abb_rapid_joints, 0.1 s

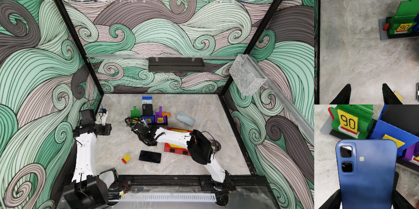R joints 64 128 101 -36 28 31, 306 136 83, 60 16 -78, 40 -91 12, 71. L joints 21 64 58 -55 12 20, 264 365 192, 52 -3 -85, -5 -100 0, 49. Camera -120 60 894, 64 0 -77, 0 -100 1
T_ROB_R: MoveAbsJ [63.8,128.2,101.5,-36.4,27.7,31.0], vmax, fine, tool0;
T_ROB_R: g_MoveTo 71.0;
T_ROB_L: MoveAbsJ [20.5,63.7,58.2,-55.3,12.1,20.2], vmax, fine, tool0;
T_ROB_L: g_MoveTo 48.6;

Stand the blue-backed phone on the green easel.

T_ROB_R: MoveAbsJ [66.8,124.9,95.9,-12.9,42.1,24.7], vmax, fine, tool0;
T_ROB_R: g_MoveTo 29.8;
T_ROB_L: g_MoveTo 47.9;
